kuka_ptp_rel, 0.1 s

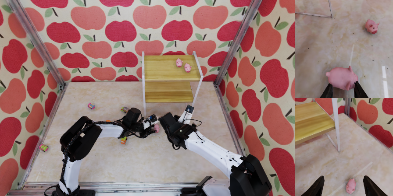R joints 36 75 50 -35 54 55, 310 -247 174, 70 -49 -52, -57 -82 2, 65. L joints -39 121 65 16 30 23, 343 -86 40, 20 -81 -56, -97 -23 -1, 34. Camera -110 -40 890, 63 -1 -78, -2 -100 0

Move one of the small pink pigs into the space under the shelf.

R: PTP_REL {A1 0.76, A2 1.59, A3 -0.73, A4 -0.40, A5 1.02, A6 3.86}
R: GRIP(66.2)
L: PTP_REL {A1 0.06, A2 0.77, A3 -0.26, A4 1.22, A5 0.04, A6 0.00}
L: GRIP(29.5)
